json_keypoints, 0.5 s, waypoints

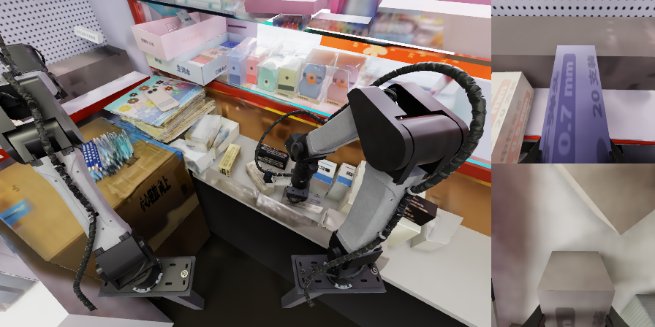R 247 -179 30, -1 0 -100, 95 -30 -1, 41. L 492 671 261, 45 75 -48, 86 -51 1, 43. Camera -104 5 624, 65 -2 -76, -2 -100 1
{"right": {"points": [248.6, -178.3, 149.8, 218.3, -169.5, 30.1, 276.0, -187.8, 29.5]}, "left": {"points": [437.5, 581.0, 318.5, 519.0, 655.1, 261.3, 464.9, 687.4, 260.8]}}

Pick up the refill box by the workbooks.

{"right": {"points": [257.7, -170.7, 224.3, 233.6, -148.7, 106.7, 265.9, -179.9, 102.9]}, "left": {"points": [432.5, 570.0, 316.6, 527.1, 636.1, 261.2, 451.3, 683.3, 260.2]}}
